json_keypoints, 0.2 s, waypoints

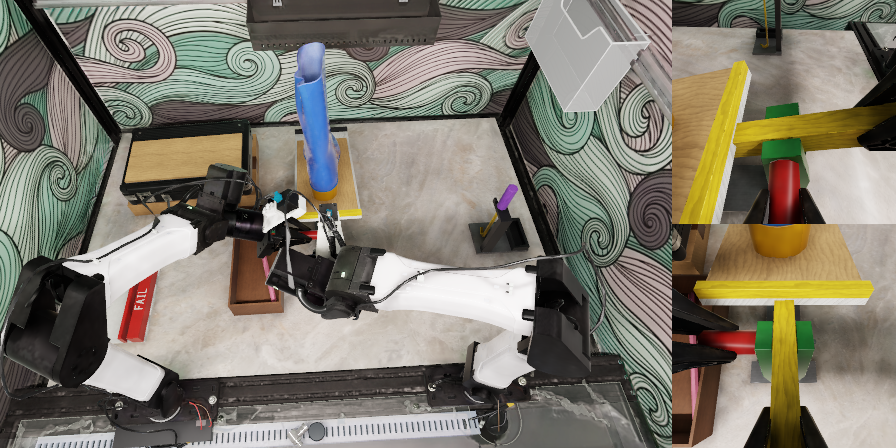R 218 -28 184, 72 1 -69, 2 -100 1, 16. L 273 22 169, 3 -89 -46, -100 -3 0, 18. Camera -124 -23 853, 52 -2 -85, -5 -100 -1
{"right": {"points": [131.2, -28.4, 267.4, 217.3, -9.6, 184.0, 217.9, -45.7, 184.3]}, "left": {"points": [270.0, 128.7, 223.9, 254.6, 21.6, 168.7, 292.3, 22.8, 168.6]}}

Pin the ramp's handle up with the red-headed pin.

{"right": {"points": [133.0, -29.7, 268.9, 220.1, 1.5, 186.5, 220.8, -60.3, 187.0]}, "left": {"points": [271.6, 127.6, 222.4, 247.2, 20.4, 167.6, 299.6, 21.8, 166.6]}}
